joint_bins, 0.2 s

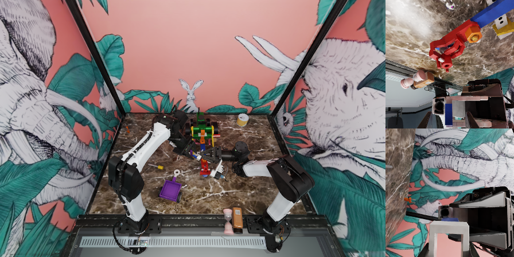R joints 30 100 38 66 -60 -102, 271 15 202, 1 100 5, -27 -4 96, 32. L joints -28 101 99 -79 34 -83, 263 58 214, -16 -55 -82, 81 -54 21, 31. Camera -118 71 880, 63 -2 -77, 0 -100 2

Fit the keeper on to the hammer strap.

128 128 128 128 128 128 0 126 127 124 133 128 126 85
